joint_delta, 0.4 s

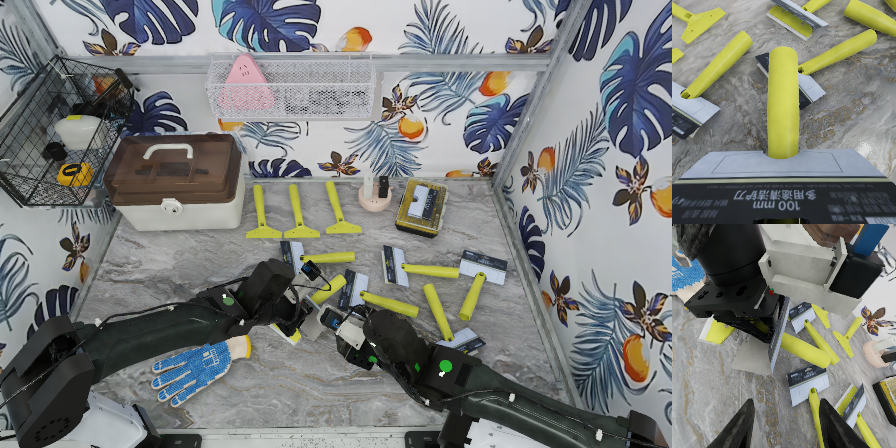R joints 57 47 30 -15 16 -22, 201 -86 166, 67 53 -52, 74 -50 45, 50. L joints -49 87 53 -14 1 -1, 265 -1 104, 42 -50 -75, -75 -66 2, 23. Camera -128 -61 883, 62 -1 -78, -1 -100 0

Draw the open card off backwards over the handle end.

R520551502635562533499 L507490520518476488477
